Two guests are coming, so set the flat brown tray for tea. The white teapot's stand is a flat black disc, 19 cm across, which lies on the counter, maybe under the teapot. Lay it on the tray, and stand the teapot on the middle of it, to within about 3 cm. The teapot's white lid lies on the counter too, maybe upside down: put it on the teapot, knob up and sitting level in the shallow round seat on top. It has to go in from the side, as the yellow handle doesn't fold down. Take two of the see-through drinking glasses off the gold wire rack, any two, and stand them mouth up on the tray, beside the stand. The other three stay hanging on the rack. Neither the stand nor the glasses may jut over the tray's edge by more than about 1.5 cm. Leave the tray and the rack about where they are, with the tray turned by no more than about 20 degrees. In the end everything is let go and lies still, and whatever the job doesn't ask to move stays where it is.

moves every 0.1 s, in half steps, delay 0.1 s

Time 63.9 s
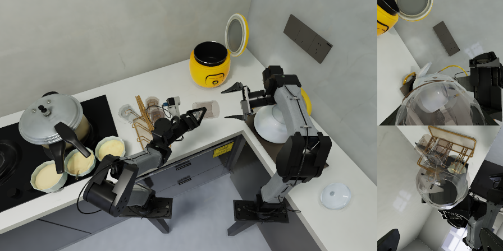C557 R529656373409542509514549414091 L511667376575494566531415457074

hold
hold
R488514503502496500500
R476528505502490502500
R462544508500488502500
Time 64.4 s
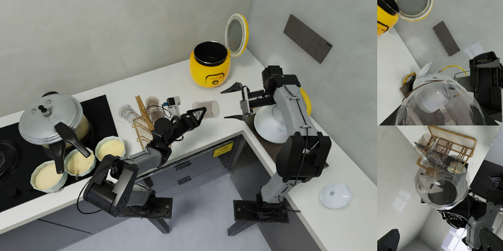C557 R528656373409542508515549414091 L511667376575494566531415457074

R461554510498490502500
R470548502494494502500
R476542499490498503500
R478538501490500501500
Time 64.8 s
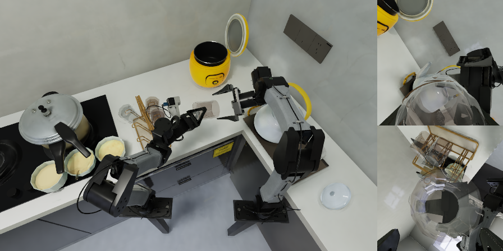C557 R521662375409541504520553418091 L511667376575494566531415457074

R478538499488502501500
R482538497488502501500
R492532494486504499500
R494528494488502499500
